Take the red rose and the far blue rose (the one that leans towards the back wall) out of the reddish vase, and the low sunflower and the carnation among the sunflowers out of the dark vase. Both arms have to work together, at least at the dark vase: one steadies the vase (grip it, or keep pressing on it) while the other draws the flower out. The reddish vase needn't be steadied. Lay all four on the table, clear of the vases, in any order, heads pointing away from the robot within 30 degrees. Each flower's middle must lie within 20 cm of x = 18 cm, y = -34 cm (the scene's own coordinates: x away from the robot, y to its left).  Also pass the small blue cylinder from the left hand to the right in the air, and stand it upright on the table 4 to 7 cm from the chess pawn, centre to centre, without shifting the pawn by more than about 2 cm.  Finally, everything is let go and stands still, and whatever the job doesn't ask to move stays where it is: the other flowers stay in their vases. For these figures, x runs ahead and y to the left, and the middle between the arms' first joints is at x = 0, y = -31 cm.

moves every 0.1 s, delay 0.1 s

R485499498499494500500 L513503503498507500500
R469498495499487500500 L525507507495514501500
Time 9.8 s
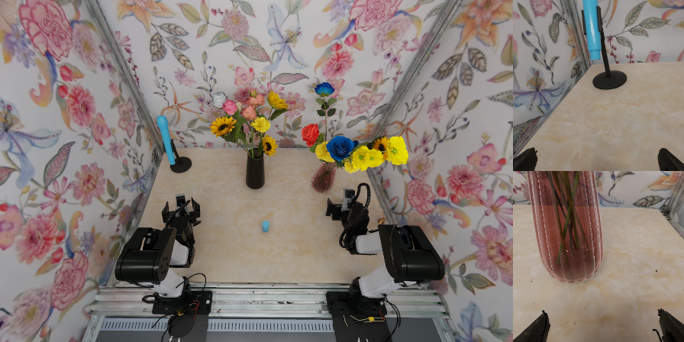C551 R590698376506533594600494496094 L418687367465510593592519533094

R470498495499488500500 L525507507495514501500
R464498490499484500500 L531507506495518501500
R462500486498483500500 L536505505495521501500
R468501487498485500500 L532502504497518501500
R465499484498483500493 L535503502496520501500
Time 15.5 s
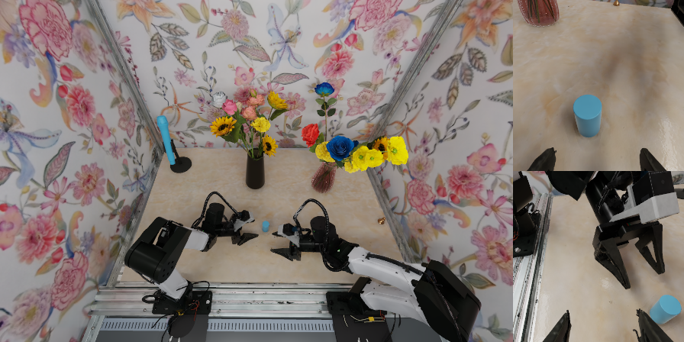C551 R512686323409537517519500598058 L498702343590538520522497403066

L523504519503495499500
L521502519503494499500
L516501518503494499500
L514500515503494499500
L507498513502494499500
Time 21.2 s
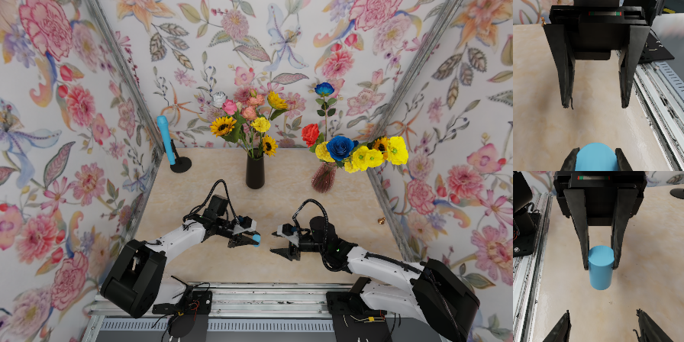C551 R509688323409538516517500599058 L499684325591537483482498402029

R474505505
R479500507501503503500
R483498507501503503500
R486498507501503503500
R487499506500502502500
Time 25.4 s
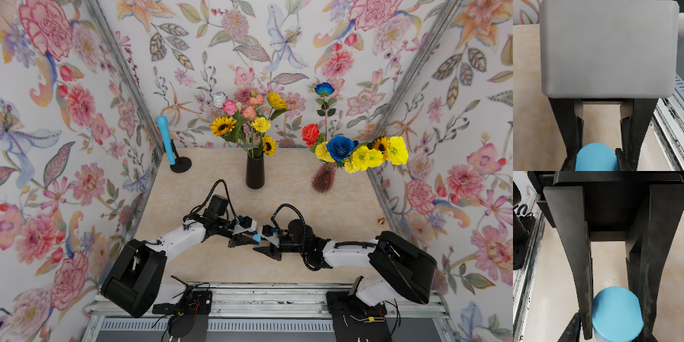C551 R496693325409537516518501598038 L499685325591537483483498402028

R500503503501501500488
R500503502501501500489
R499503501501500500494
R499503501501500500494
R499502500501500500494
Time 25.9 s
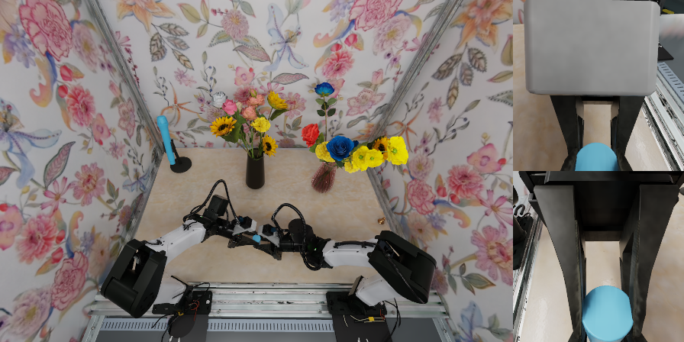C551 R496693325409537517519501598029 L499685324591537483482497402028

R500501500501500500505
hold
hold
hold
L500499501500500499527
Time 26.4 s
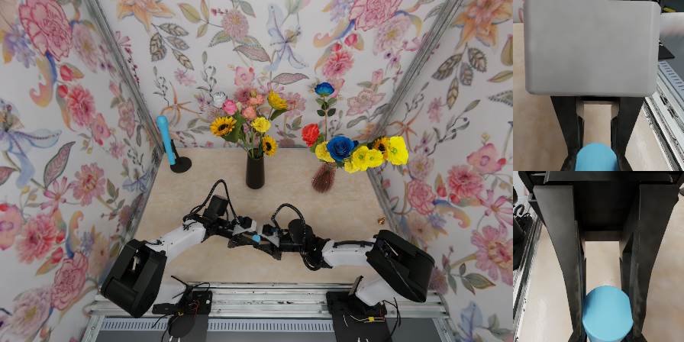C551 R495693326409537517519501598029 L499685324591537483483498402028

L500499500500500499527
L500500499500500500517
R499498503 L500501496
R499497503 L500502496
R499497503 L500501496
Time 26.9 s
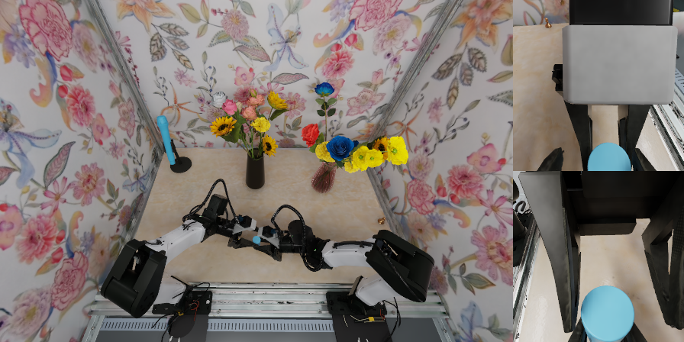C551 R496694325409537517518500598029 L499684326592537485484500401055

R499497503 L500501495
R499497503 L500501496
R513497500 L491498498
R526497497 L483494500
R536498505499507500500 L478491506
R539499514499512500500 L478486510501501497500
R529501515499511499500 L484488506500502496500
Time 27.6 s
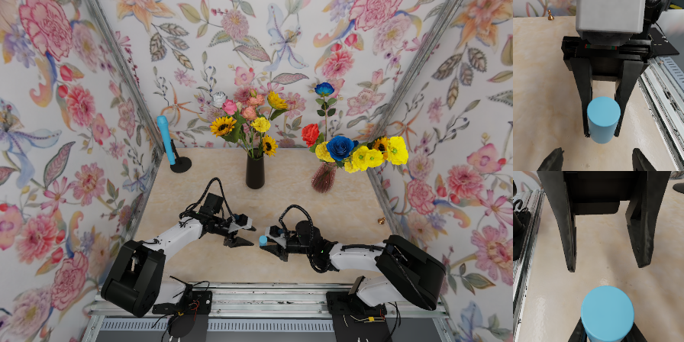C551 R503694326409537521523500597029 L494684328591539487486498401055

R529506519498515498500 L490495514498500495500
R530507524497519497500 L495498525498497494500
R526506521497517498500 L498497524499497494500
R528505523497520498500 L499495531501496492505
R531507525497522498500 L501493537502495490505
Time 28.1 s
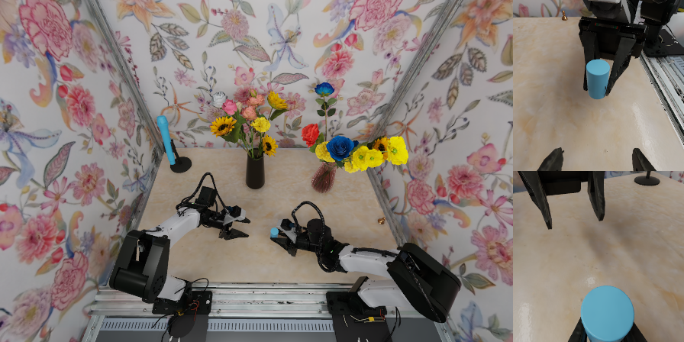C551 R513694334415538537540500592029 L490684335592537490490498400056

R527506520497519499500 L501493534501496491500
R530506522498521499500 L500494537501495491506
R533506523498522499500 L500493541502495490506
R529503520499519500500 L500493535502496491500
R532502521499521500500 L498494537502496490506
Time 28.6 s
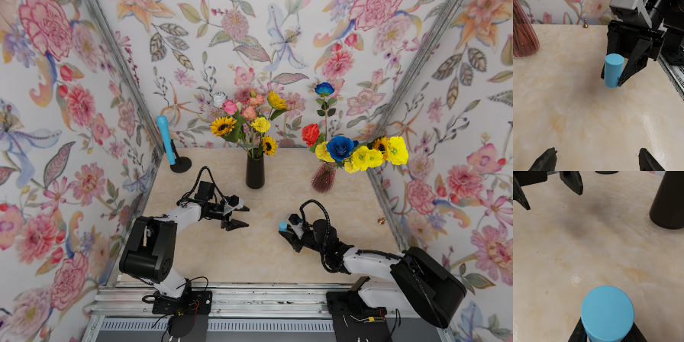C551 R523697342427541554560501580029 L489685348595531498499497400065

R535502521499523500500 L497493540503495489506
R530501517500520501500 L497493535503496490500
R534502518500521501500 L495493537503496491508
R537503518500523500500 L494491541503497490507
R531500516501520501500 L494491535503498492500
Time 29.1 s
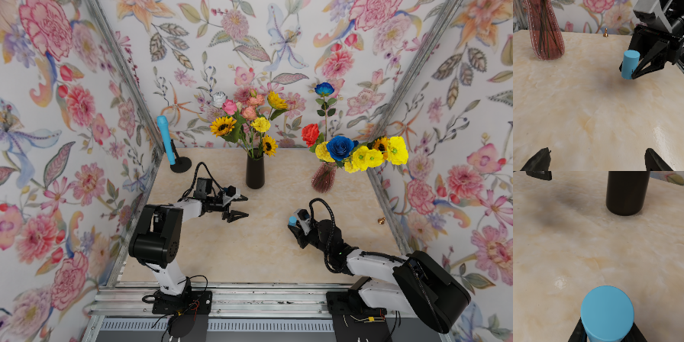C551 R534699348442543569577501564029 L488686361597524505506497400075

R534498516502521501500 L492495536503497492507
R538499517502523501500 L491495536503497492507
R533497514502520502500 L492495531503498493500
R536497514502522502500 L489495535503497494505
R539496514503524502500 L488494537504497494505
